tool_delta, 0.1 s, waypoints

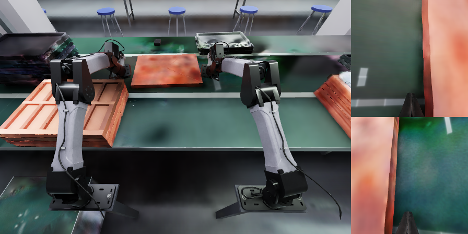R 174 530 745, -16 71 69, 98 20 2, 0. L -291 527 732, 14 79 60, 98 -21 5, 0. Camera 551, -1 79 62, 100 1 0

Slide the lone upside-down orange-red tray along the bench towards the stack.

R497492510501502500500 L497507510500502501500
